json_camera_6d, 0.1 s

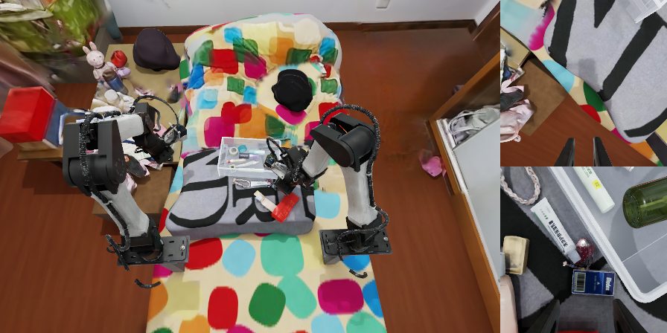R 120 68 1049, -33 23 92, 60 -70 39, 47. L -297 -30 956, 16 37 92, 67 64 -37, 17. Camera 996, 0 -48 -88
{"right": {"position": [0.120, 0.068, 1.049], "rotation": [-0.730, -0.677, -0.093, 0.598, -0.699, 0.392], "gripper": 0.047}, "left": {"position": [-0.297, -0.030, 0.956], "rotation": [0.725, -0.673, 0.146, 0.671, 0.643, -0.370], "gripper": 0.017}}

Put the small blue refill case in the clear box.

{"right": {"position": [0.120, 0.068, 1.049], "rotation": [-0.732, -0.675, -0.093, 0.596, -0.700, 0.393], "gripper": 0.049}, "left": {"position": [-0.297, -0.030, 0.956], "rotation": [0.725, -0.672, 0.148, 0.671, 0.643, -0.370], "gripper": 0.016}}
